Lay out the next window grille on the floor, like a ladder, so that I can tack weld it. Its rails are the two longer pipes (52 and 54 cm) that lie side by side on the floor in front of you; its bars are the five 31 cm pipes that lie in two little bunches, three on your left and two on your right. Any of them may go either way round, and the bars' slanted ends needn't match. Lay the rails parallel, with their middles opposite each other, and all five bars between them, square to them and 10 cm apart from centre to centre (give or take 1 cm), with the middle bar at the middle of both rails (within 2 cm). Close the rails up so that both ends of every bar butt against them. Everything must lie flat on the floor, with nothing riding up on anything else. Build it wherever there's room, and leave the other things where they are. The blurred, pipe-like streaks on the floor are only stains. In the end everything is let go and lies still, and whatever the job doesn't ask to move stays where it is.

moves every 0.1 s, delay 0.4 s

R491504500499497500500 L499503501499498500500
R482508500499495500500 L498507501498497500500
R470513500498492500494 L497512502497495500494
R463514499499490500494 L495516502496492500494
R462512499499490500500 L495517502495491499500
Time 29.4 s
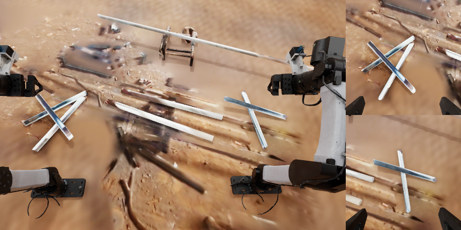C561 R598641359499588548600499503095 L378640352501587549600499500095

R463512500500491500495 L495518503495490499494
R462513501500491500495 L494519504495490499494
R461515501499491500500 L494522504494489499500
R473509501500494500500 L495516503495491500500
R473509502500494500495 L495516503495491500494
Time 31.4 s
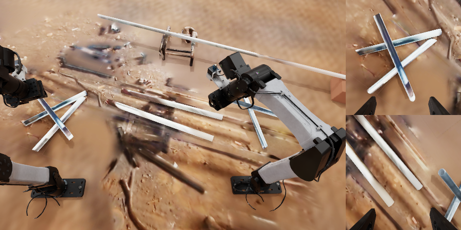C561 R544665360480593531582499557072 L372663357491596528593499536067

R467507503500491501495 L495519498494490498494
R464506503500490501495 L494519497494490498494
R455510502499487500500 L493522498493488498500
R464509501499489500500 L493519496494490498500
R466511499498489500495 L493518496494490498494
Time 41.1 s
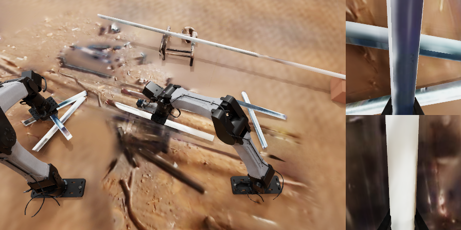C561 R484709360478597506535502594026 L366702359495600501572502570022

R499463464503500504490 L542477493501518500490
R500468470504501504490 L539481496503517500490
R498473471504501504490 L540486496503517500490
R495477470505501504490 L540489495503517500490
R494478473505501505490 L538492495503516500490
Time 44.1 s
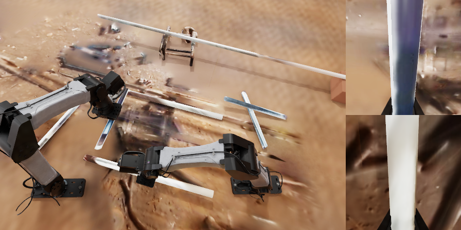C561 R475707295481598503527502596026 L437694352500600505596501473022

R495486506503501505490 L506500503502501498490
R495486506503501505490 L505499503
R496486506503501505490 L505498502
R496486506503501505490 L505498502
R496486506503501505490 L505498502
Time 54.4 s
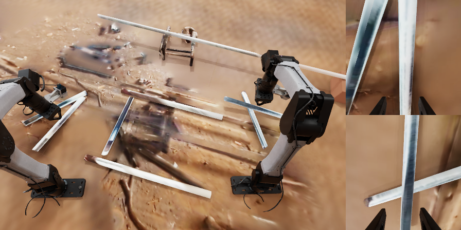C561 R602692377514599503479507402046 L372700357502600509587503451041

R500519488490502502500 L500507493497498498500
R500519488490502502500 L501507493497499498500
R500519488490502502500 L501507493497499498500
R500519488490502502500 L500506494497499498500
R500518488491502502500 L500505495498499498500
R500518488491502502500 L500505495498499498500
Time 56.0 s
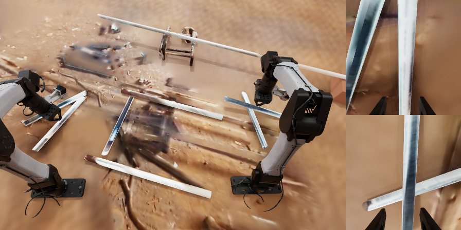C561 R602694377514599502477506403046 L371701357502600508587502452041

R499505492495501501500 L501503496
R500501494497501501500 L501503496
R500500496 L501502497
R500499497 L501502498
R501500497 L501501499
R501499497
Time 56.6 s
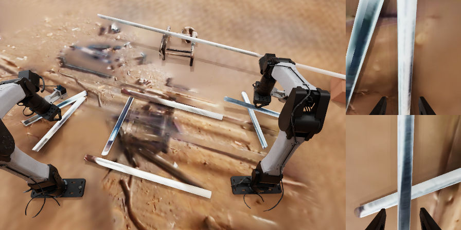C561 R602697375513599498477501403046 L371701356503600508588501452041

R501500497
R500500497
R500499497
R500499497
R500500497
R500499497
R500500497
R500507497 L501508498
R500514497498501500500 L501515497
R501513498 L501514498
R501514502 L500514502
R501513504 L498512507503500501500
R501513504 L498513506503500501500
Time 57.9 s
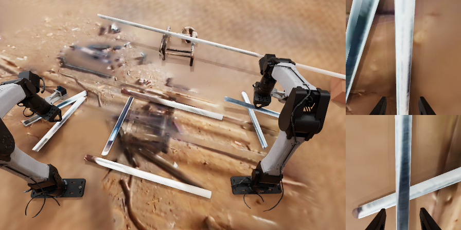C561 R602698374513599496476499403046 L372703355504600506588499452042

R501512504 L499512505
R501509505 L499509506503500501500
R501508505 L498508506503500501500
R501509504 L498508506503500501500
R501510503 L499509505
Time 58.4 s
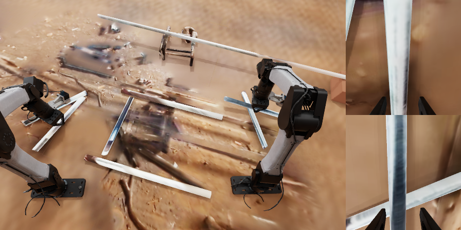C561 R602703373512599494476497403046 L372709353504600504588498452042

R501508503 L499508505
R501505504 L499505505
R501502504 L499502505
R501501503 L499501505
R501501502 L499500505
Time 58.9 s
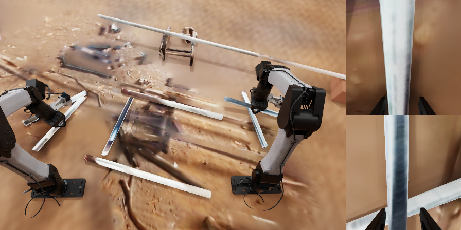C561 R602707373512599494476497403046 L372712354504600505588498452042

R501501502 L499500505
R501501502 L499500505
R501501502 L499500505
R501501502 L499500505
R501501502 L499500504
R501501501 L499500504
L499500503
L500500503
L500500503
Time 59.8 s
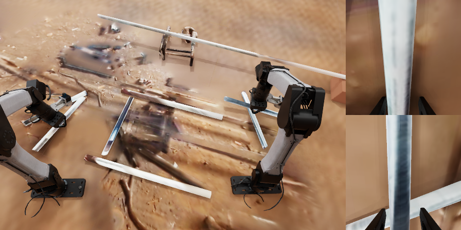C561 R602707374512599495476498403046 L372713354504600505588499452042

L500501502
L499501502
L500501502
L500501502
L500500502
L500500502
L500500502
L500501502
R500501501500500499460 L500501502501500500460
R500501501500500499460 L500500502501500500460
R500500503501500499474 L501500499500500500480
R500500503501500499480 L501500499500500500480
R500500503501500499480 L501500499500500500480
R500500503501500499479
R500490503 L501491499
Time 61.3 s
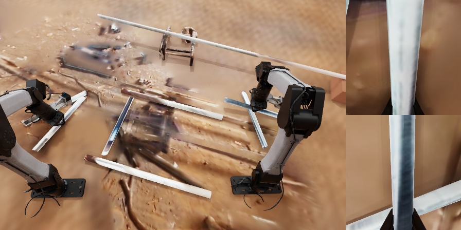C561 R602707374512599494475497403022 L372713355503600507588500452022

R500480503 L501482499
R496460499501497499490 L502463499
R491441496501494499490 L504443499
R483443488501488498490 L515438500501499500490
R477450480501484498490 L527444498502498501490
R472462474499480498490 L537457491
R473476471498479497490 L541472486498496499490
R476484471498479496490 L540478488499494500490
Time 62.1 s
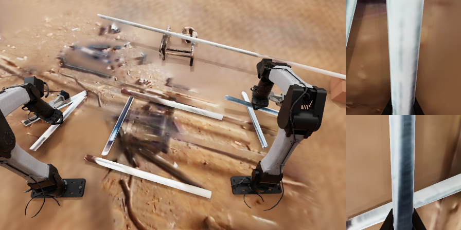C561 R602702374512599495476498403022 L372706355504600506588499452022

R476486473499479496490 L540481492501492501490
R476484478502479496490 L541485492501492501490
R476483482503479497490 L540489490501492501490
R477484483504479497490 L539492489500491502490
R477485484504479497490 L539491491501491502490
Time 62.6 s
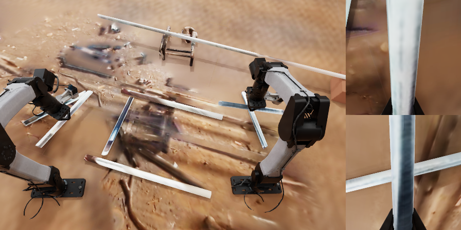C561 R591695366514599496496497400022 L388696353505600506587499450022

R476486483505479497490 L539490493502491502490
R476486483505479497490 L538490494502491502490
R476486484505479497490 L538491496503491502490
R477486484505479497490 L539491498503491502490
R477487484505479498490 L540492501503491501490
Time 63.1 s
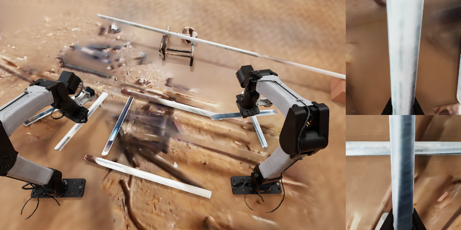C561 R581695358516599499519495402022 L407695349505600504588498452022

R477487484505479498490 L542491504504491501490
R477487484505480498490 L542490505504491501490
R477488485505480498490 L543490505504491501490
R477488484505480498490 L543490504504491501490
R477488484505480498490 L542491503504491501490
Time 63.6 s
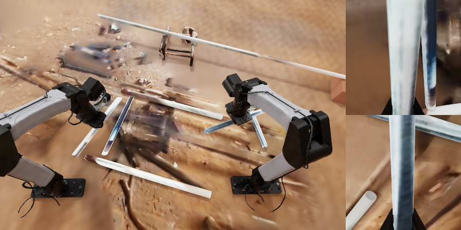C561 R570695349517598504545496411022 L426696344504600503590498456022

R476488484505480498490 L542491502504492501490
R476488484506480499490 L542491502504492501490
R477489484506480499490 L542491501504492501490
R477488484506480499490 L541491500503492502490
R476488484506480499490 L541491499503492502490
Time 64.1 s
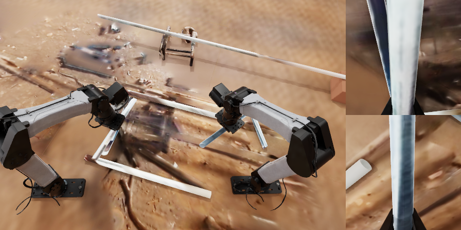C561 R560695342517598509564496424022 L445697342504600504591498460022

R475488484506480500490 L540491500503493502490
R477489485505481500490 L538491499503493502490
R477489485505481500490 L537492499503493502490
R476490485506480500490 L538493498503493503490
R479491488506483500490 L529493499503494503490
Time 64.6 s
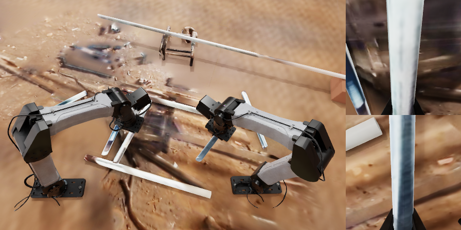C561 R550696335515598514579497439022 L462697340504600504593498463022

R481496489505484500490 L525495499503495503490
R484499491505486500490 L518496500502495503490
R485501492504487500490 L517496501503495503490
R487504495504489500490 L513499502503496503490
R490505499504492500490 L508500501503497503490
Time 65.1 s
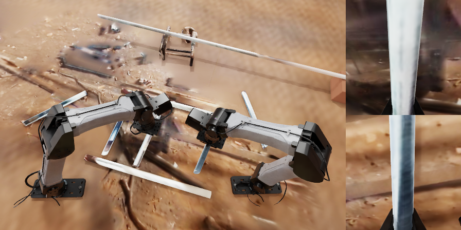C561 R540696328510597520591499459022 L480699337504600505594498467022

R492505500504493500490 L504500502503497503490
R493503501504494500490 L503499503503498502490
R492500501504494501490 L503497504504498501490
R493500502504495501490 L503497504504498501490
R494500502504495500490 L503498505504499501490
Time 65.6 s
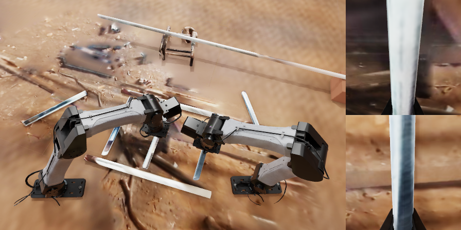C561 R537700325509597521594498467022 L486702336503600504595499470022

R495501502504496500490 L502501505504499501490
R495499502504496500490 L501500505504499501490
R496496502504496500490 L500498504504499501490
R495493502504496500490 L499498503504499502490
R495492502503496500490 L498497503503499502490
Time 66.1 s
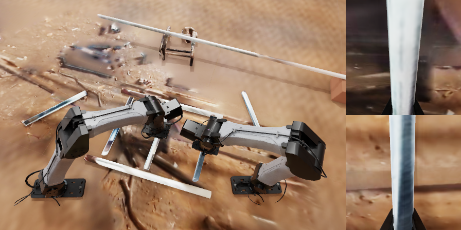C561 R537704325509597522595499469022 L487704336502600504596499471022

R496492502503496500490 L498497503503499502490
R496492502503496500490 L497497503503499503490
R496492502503496500490 L497497503503499503490
R496492502503496500490 L497497502503499503490
R497492501503496500490 L497496503503499502490
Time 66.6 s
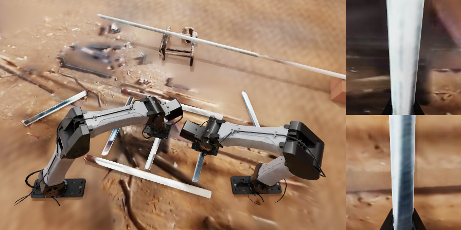C561 R536705325508597522595499469022 L488705336503600504596498471022

R497492501503497500490 L497496503503499502490
R497493501502498500490 L497496503503499502490
R497493502 L497496502503499502490
R497493502 L497496502503499502490
R497493502 L497496502503500502490
R497493502 L498496502503500502490
R497493502 L498496501503500502490
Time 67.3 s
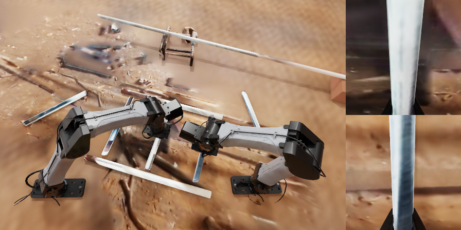C561 R536705325509597523596499471022 L488705336503600505596498471022

R498493501 L498495501502500502490
R499495501 L498495501
R500497500 L498496502
R500497500 L498496502
R500497500 L498496502
